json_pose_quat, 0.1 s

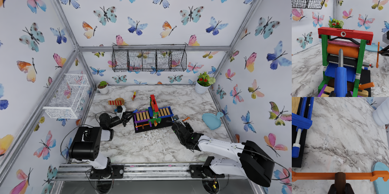R 275 -195 101, 83 -23 -51, 15 -79 60, 11. L 311 150 181, 45 -89 2, -89 -45 6, 12. Camera -117 68 881, 63 0 -78, -1 -100 0
{"right": {"position": [0.275, -0.195, 0.101], "rotation": [0.244, 0.841, 0.215, 0.432], "gripper": 0.011}, "left": {"position": [0.311, 0.150, 0.181], "rotation": [0.393, 0.606, -0.347, 0.598], "gripper": 0.012}}

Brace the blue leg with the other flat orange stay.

{"right": {"position": [0.260, -0.173, 0.120], "rotation": [0.261, 0.784, 0.239, 0.510], "gripper": 0.000}, "left": {"gripper": 0.000}}
